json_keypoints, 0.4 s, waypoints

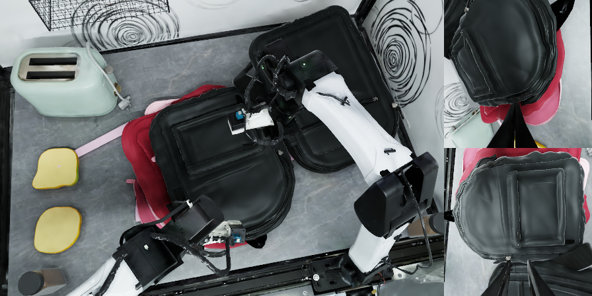R 345 -144 166, -4 26 -96, 99 11 -1, 29. L 180 40 152, 36 -28 -89, -88 22 -42, 0. Camera 76 8 894, 32 -6 -95, -18 -98 0
{"right": {"points": [350.2, -175.2, 282.2, 320.7, -146.9, 166.7, 369.8, -141.2, 166.1]}, "left": {"points": [136.8, 73.3, 259.4, 171.1, 42.4, 148.2, 188.7, 37.9, 156.6]}}

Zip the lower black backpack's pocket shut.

{"right": {"points": [351.0, -175.5, 279.1, 321.1, -149.7, 163.1, 370.3, -144.0, 162.3]}, "left": {"points": [134.3, 80.6, 277.3, 169.5, 47.3, 167.0, 186.9, 42.7, 175.8]}}
